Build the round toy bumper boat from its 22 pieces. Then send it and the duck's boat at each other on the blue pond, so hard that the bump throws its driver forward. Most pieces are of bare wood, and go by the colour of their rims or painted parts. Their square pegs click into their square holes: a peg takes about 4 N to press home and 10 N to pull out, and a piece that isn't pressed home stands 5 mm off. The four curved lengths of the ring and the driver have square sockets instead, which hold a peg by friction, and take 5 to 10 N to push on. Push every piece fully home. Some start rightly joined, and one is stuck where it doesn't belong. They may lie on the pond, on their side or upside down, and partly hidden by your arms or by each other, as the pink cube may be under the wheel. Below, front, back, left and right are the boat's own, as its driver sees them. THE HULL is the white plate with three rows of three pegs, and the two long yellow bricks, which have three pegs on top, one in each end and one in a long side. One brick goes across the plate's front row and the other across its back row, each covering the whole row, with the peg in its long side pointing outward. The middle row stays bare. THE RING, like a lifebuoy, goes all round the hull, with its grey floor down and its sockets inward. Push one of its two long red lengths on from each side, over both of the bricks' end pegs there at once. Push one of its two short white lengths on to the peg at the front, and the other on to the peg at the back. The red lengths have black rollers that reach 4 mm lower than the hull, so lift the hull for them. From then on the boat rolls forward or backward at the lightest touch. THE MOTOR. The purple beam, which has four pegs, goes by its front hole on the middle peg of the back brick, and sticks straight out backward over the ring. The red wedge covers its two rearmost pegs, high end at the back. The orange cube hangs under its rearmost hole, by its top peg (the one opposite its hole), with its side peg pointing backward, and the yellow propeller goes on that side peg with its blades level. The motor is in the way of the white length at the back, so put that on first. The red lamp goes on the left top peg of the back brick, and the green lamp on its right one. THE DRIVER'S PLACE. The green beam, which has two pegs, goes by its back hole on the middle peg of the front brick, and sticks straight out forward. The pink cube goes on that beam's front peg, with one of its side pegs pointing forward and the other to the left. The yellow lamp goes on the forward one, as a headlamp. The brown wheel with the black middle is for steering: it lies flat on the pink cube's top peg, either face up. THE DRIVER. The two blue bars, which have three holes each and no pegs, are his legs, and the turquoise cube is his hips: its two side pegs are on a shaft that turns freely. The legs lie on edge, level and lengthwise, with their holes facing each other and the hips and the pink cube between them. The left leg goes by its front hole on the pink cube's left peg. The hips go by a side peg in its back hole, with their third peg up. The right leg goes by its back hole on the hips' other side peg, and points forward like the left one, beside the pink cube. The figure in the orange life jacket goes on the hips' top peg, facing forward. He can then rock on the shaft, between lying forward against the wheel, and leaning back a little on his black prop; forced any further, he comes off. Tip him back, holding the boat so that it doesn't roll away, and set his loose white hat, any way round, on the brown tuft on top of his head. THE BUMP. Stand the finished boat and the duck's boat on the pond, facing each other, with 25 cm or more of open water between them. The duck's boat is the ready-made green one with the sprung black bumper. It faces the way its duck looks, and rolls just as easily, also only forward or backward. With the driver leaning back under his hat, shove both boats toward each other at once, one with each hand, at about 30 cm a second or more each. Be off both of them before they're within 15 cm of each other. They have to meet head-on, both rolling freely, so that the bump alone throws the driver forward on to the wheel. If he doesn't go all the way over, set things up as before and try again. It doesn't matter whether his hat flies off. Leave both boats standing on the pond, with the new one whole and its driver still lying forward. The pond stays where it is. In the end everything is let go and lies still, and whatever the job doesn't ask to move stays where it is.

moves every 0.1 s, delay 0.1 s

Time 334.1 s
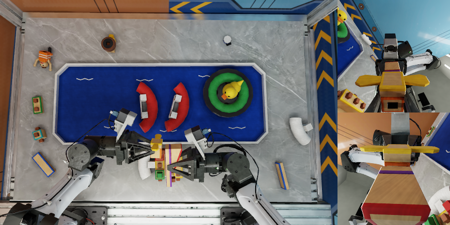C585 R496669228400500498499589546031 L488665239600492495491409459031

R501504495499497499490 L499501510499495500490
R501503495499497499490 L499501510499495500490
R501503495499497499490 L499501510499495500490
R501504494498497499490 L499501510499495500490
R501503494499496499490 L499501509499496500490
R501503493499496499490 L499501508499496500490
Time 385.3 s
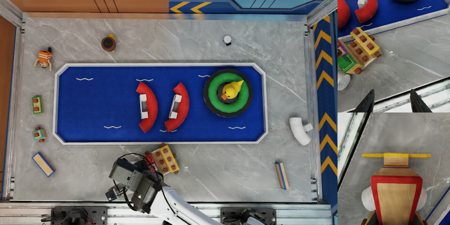C585 R472703213476596490446496584031 L509693193520571567596500471052

R525505476498479493490 L500500503503500501500
R526505478498480493490 L501500503503500501500
R527505479498480492490 L501500503503500501500
R529505478499479492490 L500501503
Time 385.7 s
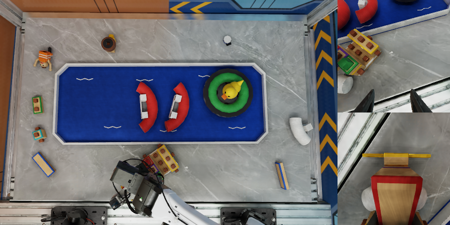C585 R473703210476596486435495576031 L509693193520571568596501471052

R529505479499480492490 L500501502
R529505480499481492490 L501501502
R528505483499485491490 L500501502
R527505485499488491490 L501501502
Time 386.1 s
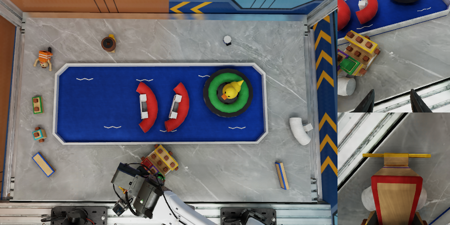C585 R474703208477596484428494569031 L509693193520571568596501471052

R526505486499491491490 L500501501
R526505487498493491490 L501501501
R526505487498494491490 L501501502
R526505487498494491490 L501501502
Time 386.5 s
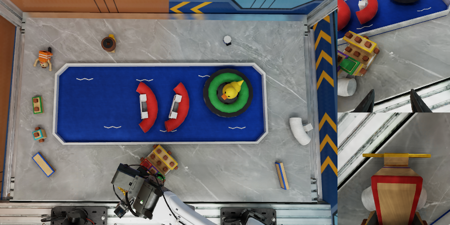C585 R474703208478596483425494566031 L509693193520571568596501471052

R526505487498494491490 L501501502
R526505488498494491490
R526505488498495491490
R526505488499495491490
R526505487499495491490
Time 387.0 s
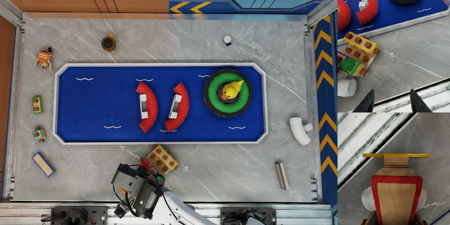C585 R474703208478596483425494565031 L509693194520570569596501471052

R526505488498495491490
R526505488498495491490
R526505488498495491490
R525505487498495491490
R525505488498495491490
R525505488498495491490
R526505488498495491490
R525505488498495491490
R525505488498495491490
R525505488498495491490
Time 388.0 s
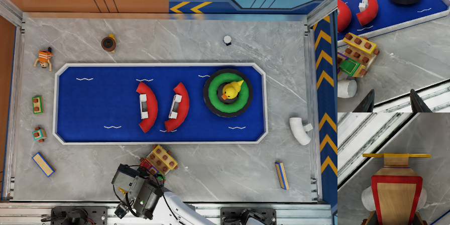C585 R474703208478596483424494565031 L510693194519570569596502471052

R525505488498495491490
R525505488499495491490
R525505489498497491490
R524505489498497490490
R524506489498498490490
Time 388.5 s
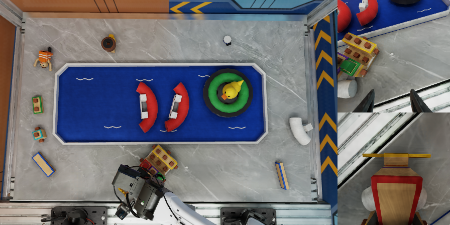C585 R475703207478596483423493563031 L510693194519570569596502471052

R524505489498498490490
R519502489498497493490
R515499488497497495490
R512497487497496497490
R510495487497496498490
R510495487497497498523
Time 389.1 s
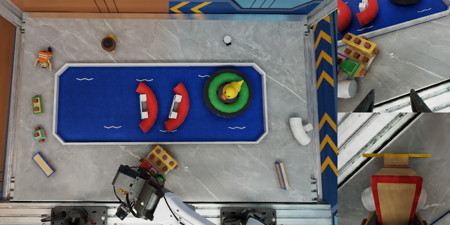C585 R475703207478596483422493562031 L510693194519570569596502471052

R510495488497497498524
R510495488497497497521
R513496487496498496500
R514496486496499495500
